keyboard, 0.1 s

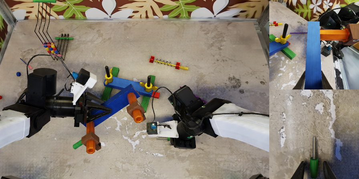R 120 706 195, -26 97 0, 3 0 100, 32. L -87 571 245, 96 26 5, 18 -50 -85, 22. Camera 720, -1 88 48, 100 1 0

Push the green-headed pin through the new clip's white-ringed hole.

R> a1 r2 w1 x1 L> x22
